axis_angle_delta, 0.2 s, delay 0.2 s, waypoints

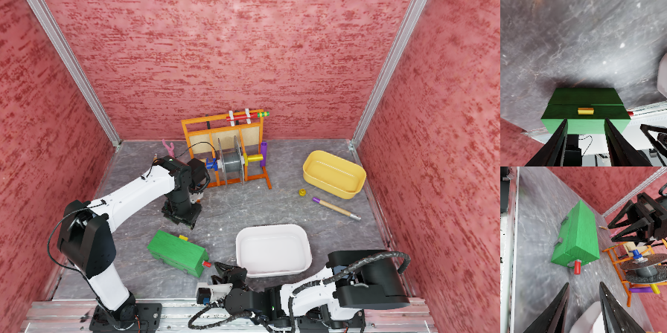R 102 37 100, 65 67 -36, 66 -26 71, 40. L 243 146 131, -14 6 -99, -36 -93 0, 49. Camera -131 -60 883, 63 -1 -77, -1 -100 0

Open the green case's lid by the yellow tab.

right position: 0.2 0.4 0.5; rotation: 1.00 0.04 -0.01 0.8; gripper: 4.0
left position: 0.0 0.1 -1.2; rotation: 0.44 0.73 -0.53 1.8; gripper: 4.8
